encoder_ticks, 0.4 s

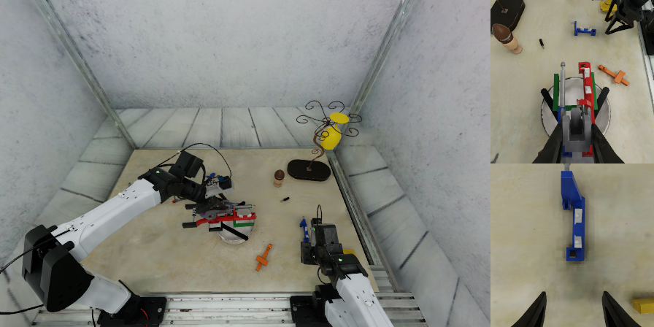R joints 4 39 19 -43 3 7, 174 -300 45, 45 -2 -89, -6 -100 0, 56. L joints -32 92 78 -46 35 43, 276 15 207, 5 -71 -70, -100 -7 1, 24. Camera -55 -55 792, 66 -1 -75, -1 -100 0
2092,2494,2261,1558,2078,2125,56,1685,3092,2937,1528,2451,2540,24

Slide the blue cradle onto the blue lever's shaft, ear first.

2076,2575,2204,1746,2085,2113,56,1685,3092,2937,1528,2451,2540,0
